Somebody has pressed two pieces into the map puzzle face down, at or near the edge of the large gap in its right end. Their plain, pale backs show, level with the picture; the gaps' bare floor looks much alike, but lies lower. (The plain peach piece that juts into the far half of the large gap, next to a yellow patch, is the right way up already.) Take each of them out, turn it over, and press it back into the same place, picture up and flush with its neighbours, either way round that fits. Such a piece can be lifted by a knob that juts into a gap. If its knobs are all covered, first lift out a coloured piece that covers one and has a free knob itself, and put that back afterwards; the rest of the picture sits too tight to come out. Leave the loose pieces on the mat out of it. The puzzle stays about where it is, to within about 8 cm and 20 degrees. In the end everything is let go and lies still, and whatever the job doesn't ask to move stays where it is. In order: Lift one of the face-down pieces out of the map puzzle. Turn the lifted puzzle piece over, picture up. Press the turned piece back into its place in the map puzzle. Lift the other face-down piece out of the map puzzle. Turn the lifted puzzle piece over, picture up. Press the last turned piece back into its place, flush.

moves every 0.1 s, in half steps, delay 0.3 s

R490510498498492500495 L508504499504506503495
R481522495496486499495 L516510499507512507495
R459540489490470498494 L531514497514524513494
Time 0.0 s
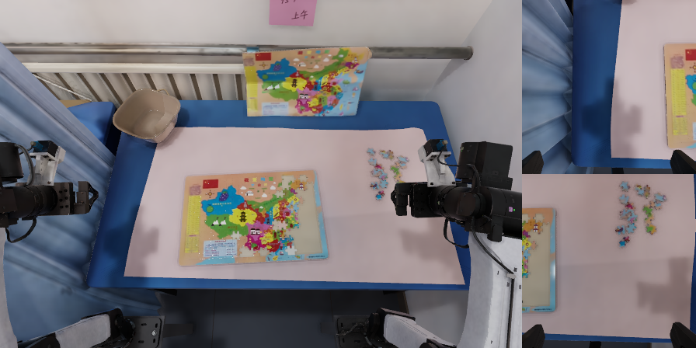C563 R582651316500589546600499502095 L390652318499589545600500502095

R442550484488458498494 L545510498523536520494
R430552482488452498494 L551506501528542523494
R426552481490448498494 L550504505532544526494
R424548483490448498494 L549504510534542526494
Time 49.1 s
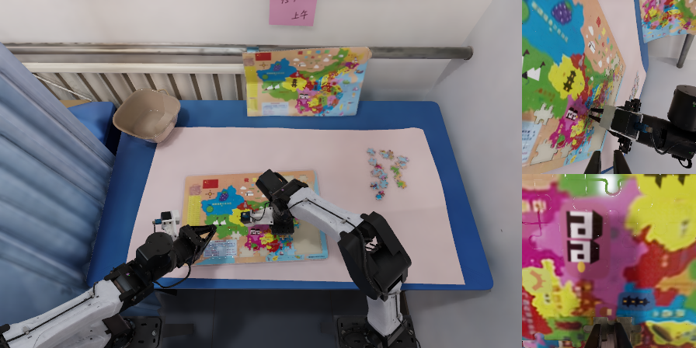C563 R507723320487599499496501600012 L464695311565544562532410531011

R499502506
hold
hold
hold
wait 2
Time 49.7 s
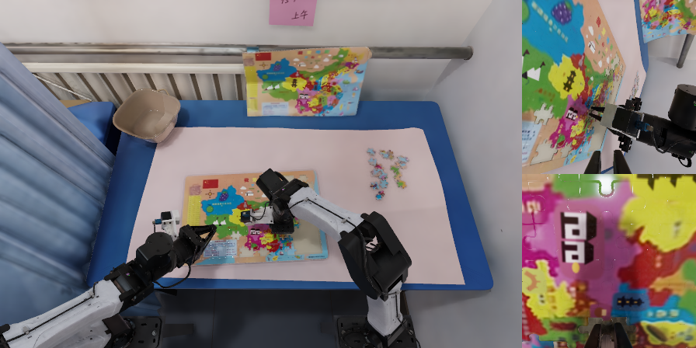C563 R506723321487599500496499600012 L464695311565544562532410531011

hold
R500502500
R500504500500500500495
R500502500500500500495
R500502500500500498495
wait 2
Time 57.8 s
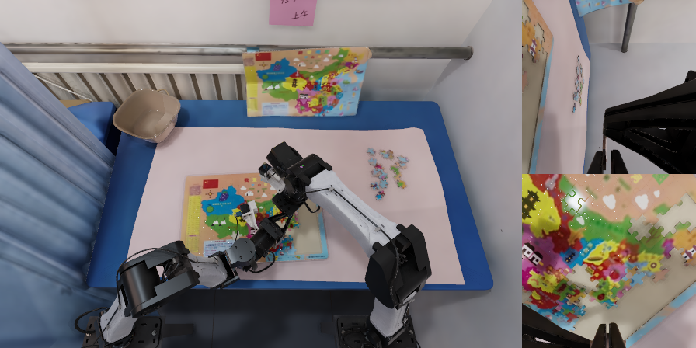C563 R514698329491599510571500570004 L517698323572501570502400500004

hold
hold
R502502500498500500514
R502502500498500500508
hold
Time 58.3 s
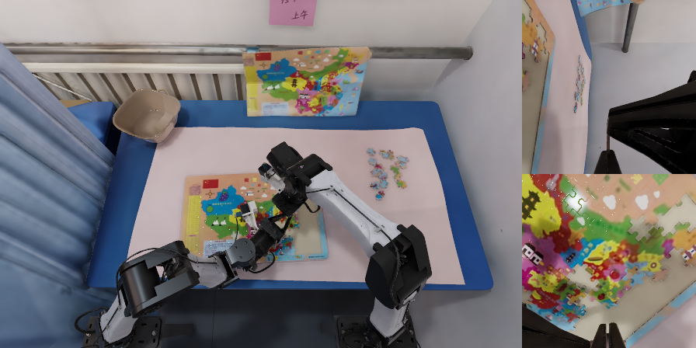C563 R514698329491599510571500570004 L517698323572502570502400500001

hold
hold
hold
hold
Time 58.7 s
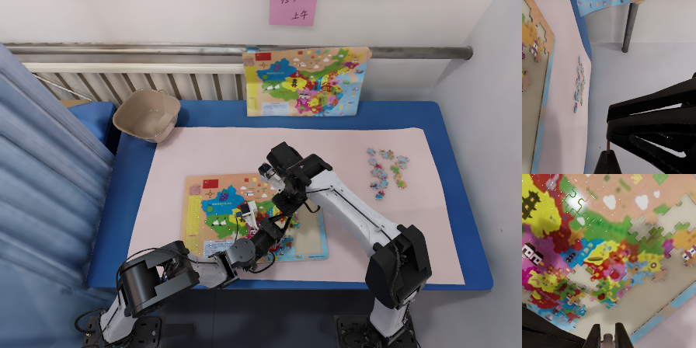C563 R514698329491599510571500570013 L517698323572501570502400500001

R500490500
R498478502
R498454502
R498434502
R505432495 L500498500533500532500
R513438486493498495500 L500498500564500564500
R520462477490498490500 L500500500590500591500
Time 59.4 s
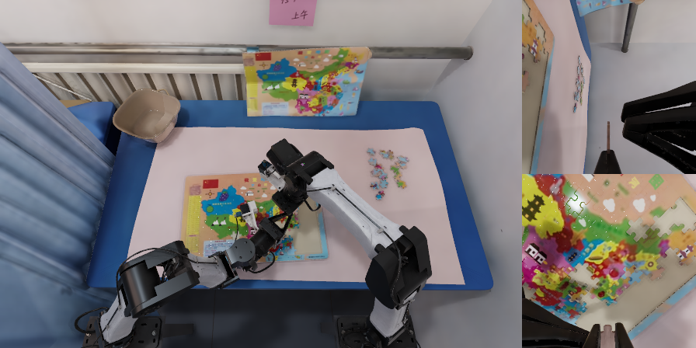C563 R514692330490599512571499570013 L517698323572501570502400500001

R523478475488498490500 L500498500604500603500
R525500472486498487500 L500500500611500610500
R525506470486498487500 L500500500614500613500
R525504474488498488500 L500500500618500616500
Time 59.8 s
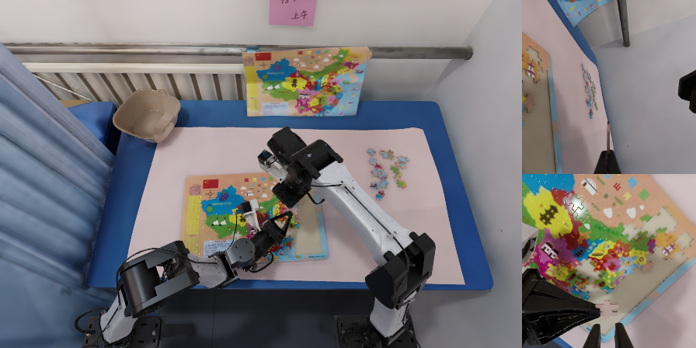C563 R514682329490599511571499570013 L517698323572502570534412468001

R524502476490496488500 L500500500618500616500
R524502478492496490500 L500498500618500616500
R524500478492496490500 L500500502618500616500
R524504480493498491500 L500498502618500616500
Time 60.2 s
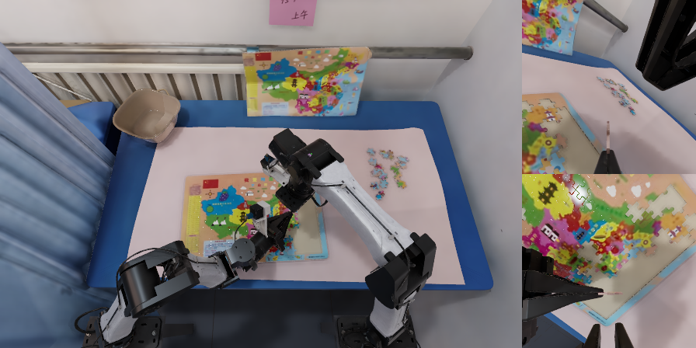C563 R517683325495600505571500570013 L518698323571502570567469433001

R524508480493498491500 L500498502618500616500
R523516482495498493500 L500498502618500616500
R521520481495498493500 L500498500618500616500
R516526489 L500498502614500613500
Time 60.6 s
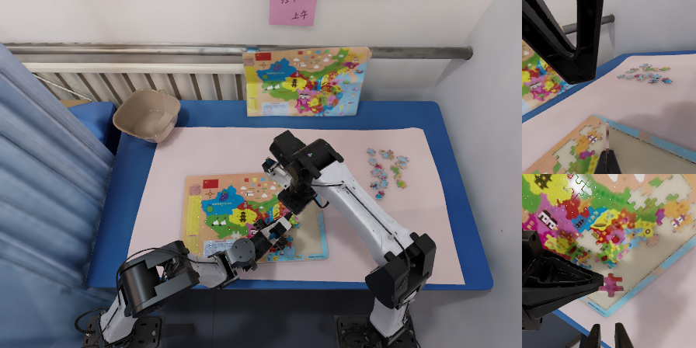C563 R519684323498600502570500571013 L518698323571502571562546436001

R511526498 L500498502606500604500
R506522503 L500498500585500584500
R503518507506498503500 L500498500556500554500
R501512508508498503500 L500498500531500530500
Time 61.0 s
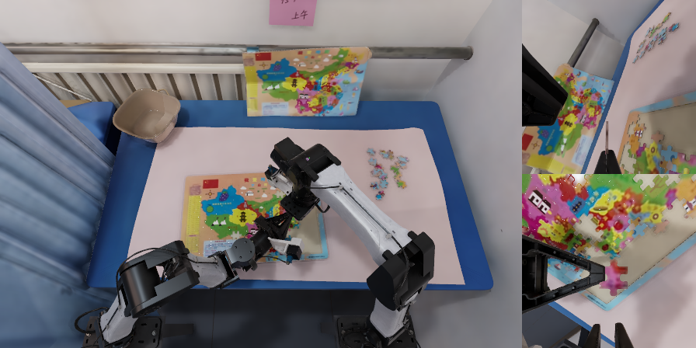C563 R522689320502600497570501571013 L518698322571502571521595477001

R503510507506498503500 L500496502516500515500
R503510507506500503500 L500498502507500507500
R503506505 L500498500
R504506503
